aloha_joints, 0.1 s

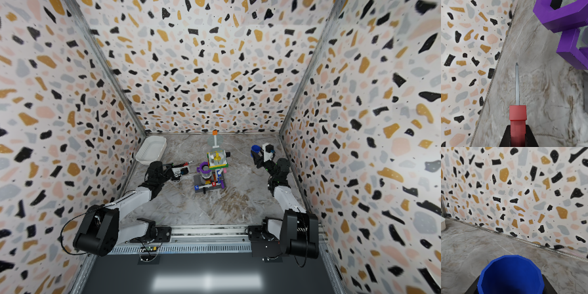R joints -9 67 29 36 -37 0, 361 -261 260, 89 46 -1, 46 -89 -1, 49. L joints -13 71 27 20 22 63, 334 161 157, 74 -57 -36, -59 -30 -75, 12. Camera -138 -48 898, 64 -2 -77, -1 -100 1
[-0.228, 1.235, 0.467, 0.345, 0.382, 1.097, 0.12, -0.151, 1.167, 0.502, 0.634, -0.638, -0.004, 0.52]

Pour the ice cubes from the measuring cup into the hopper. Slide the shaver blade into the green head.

[-0.266, 1.194, 0.428, 0.447, 0.350, 1.207, 0.00, -0.056, 0.972, 0.430, 0.496, -0.523, -0.001, 0.09]
